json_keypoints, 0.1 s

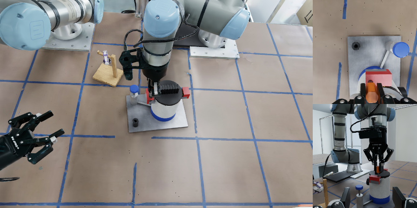R 605 -233 237, -60 80 0, 80 60 0, 64. L 462 37 194, 1 0 -100, -99 -12 -1, 19. Camera 861 -7 811, -49 8 -87, 1 100 9
{"right": {"points": [677.3, -328.4, 237.5, 571.5, -258.1, 237.4, 638.4, -207.4, 237.1]}, "left": {"points": [461.1, 37.7, 313.6, 442.1, 34.8, 193.5, 481.3, 39.7, 193.7]}}

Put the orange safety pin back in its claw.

{"right": {"points": [677.3, -328.3, 237.7, 571.3, -258.0, 237.4, 638.5, -207.2, 237.2]}, "left": {"points": [461.6, 37.5, 293.2, 451.8, 36.0, 173.2, 471.7, 38.5, 173.2]}}
